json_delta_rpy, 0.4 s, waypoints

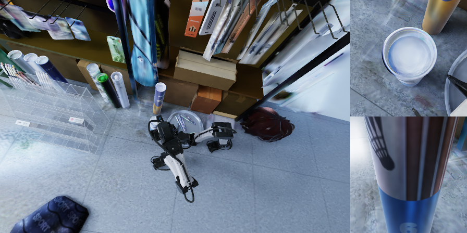R 206 203 117, 69 68 -26, 71 -71 4, 90. L 173 251 293, 66 6 -75, 9 -100 0, 91. Camera -112 366 1193, 35 -24 -91, -29 -95 14

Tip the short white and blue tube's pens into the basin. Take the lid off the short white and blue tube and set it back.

{"right": {"position": {"x": 9.9, "y": 8.3, "z": -2.0}, "rotation": {"roll": 0.4, "pitch": -0.7, "yaw": 0.0}, "grip": 0.99}, "left": {"position": {"x": 16.2, "y": 1.2, "z": -13.1}, "rotation": {"roll": 0.1, "pitch": 0.8, "yaw": 0.1}, "grip": 1.00}}
